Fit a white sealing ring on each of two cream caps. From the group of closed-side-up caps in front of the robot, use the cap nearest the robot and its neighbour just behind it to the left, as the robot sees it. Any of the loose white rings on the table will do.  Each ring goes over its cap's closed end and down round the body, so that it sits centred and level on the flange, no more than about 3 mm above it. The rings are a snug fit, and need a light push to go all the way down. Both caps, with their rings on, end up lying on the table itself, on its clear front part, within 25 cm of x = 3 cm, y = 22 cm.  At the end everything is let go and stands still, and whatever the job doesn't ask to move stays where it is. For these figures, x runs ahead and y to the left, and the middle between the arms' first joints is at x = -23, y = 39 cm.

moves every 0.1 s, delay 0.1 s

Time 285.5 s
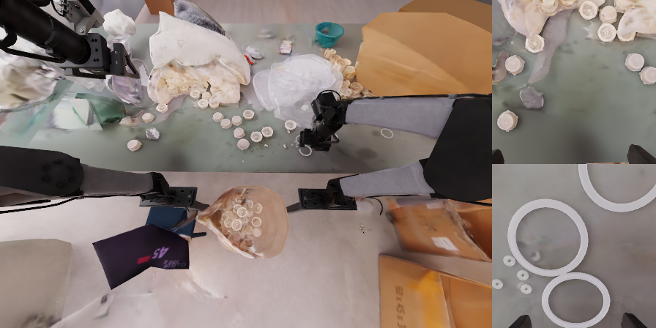C567 R569641326500599511598502481067 L413567343502586551600500497092

R500512499
R499509499
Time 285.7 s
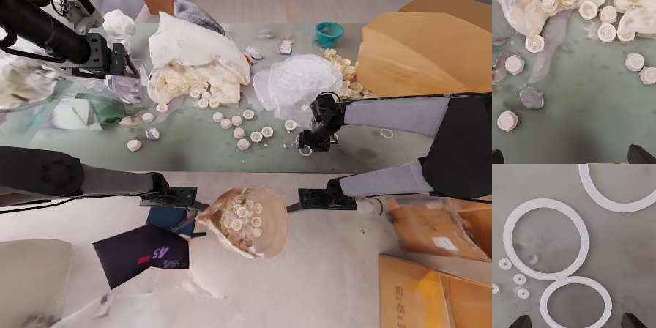C567 R569642326500599512598502481067 L413567343502586551600500497092

R500507498
R500507497
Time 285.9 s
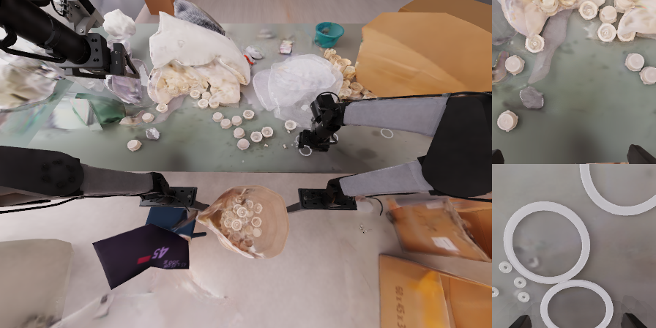C567 R569642326500599512598502481067 L413567343502586551600500497092

R500507497
R500507497
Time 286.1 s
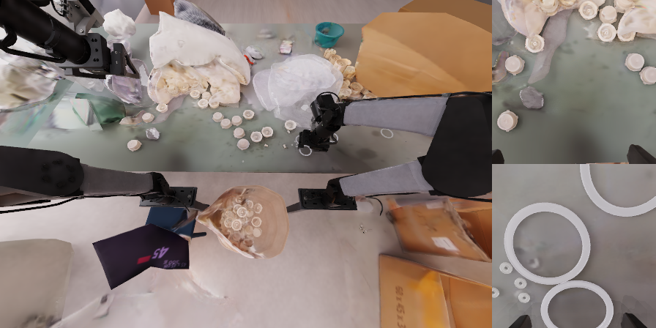C567 R569642326500599512598502481067 L413567343502586551600500497092

R500506497
R500504498
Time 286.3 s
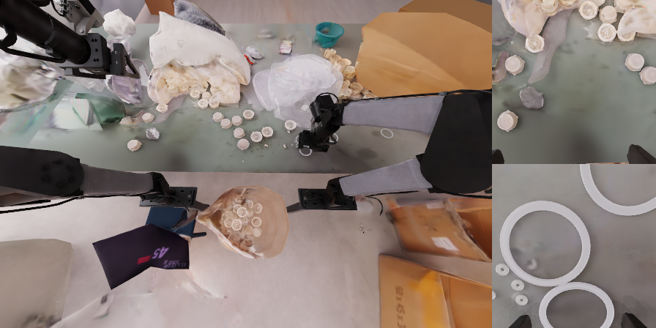C567 R569644326500599510598501481067 L413567343502586551600500497092

hold
hold
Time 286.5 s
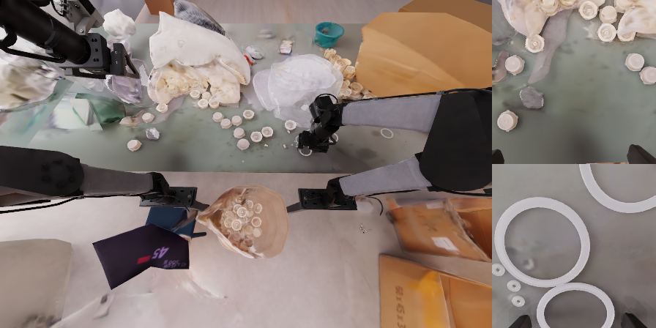C567 R569644326501600510598501481067 L413567343502586551600500497092

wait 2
R499502499500500500495
R499504499500500500495
